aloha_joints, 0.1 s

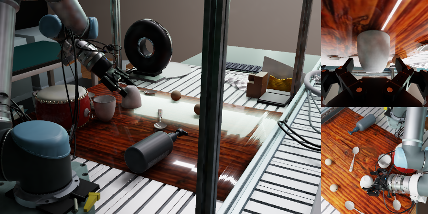R joints 29 -61 88 -100 -139 -66, 579 151 52, 20 -76 -62, 97 26 0, 89. Camera -516 -587 507, 81 45 -37, 49 -87 0
[0.504, -1.058, 1.543, -1.749, -2.432, -1.159, 1.00]

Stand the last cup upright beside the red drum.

[0.504, -1.046, 1.551, -1.768, -2.432, -1.160, 1.00]
